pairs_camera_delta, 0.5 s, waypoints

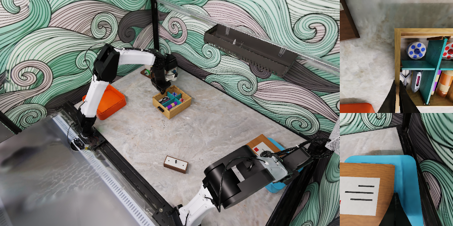R 468 229 778, 54 20 82, 56 63 -53, 0. L -44 -120 1081, 7 59 81, 66 58 -48, 8. Camera 821, 0 -64 -77

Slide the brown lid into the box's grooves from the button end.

R: rotation rx=+0.0 ry=+0.1 rz=+0.0 | L: position x=+12 y=-17 z=+17 rotation rx=+2.0 ry=+1.9 rz=-1.8 grip=-8
